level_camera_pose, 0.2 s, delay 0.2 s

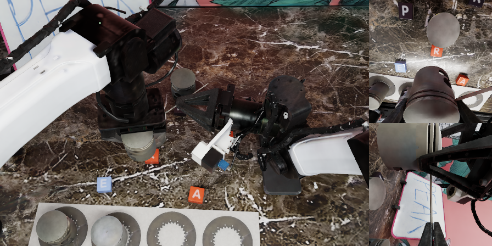R -13 556 340, -97 0 23, -1 -100 -3, 2. L -94 555 278, -1 100 -2, 99 1 13, 57. Camera 713, -2 88 48, 100 2 0
R497639335403500523499400497002 L476639320499600498599501513057

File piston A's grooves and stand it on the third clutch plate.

R496640334402501522497400491000 L477639320499600498599501513017
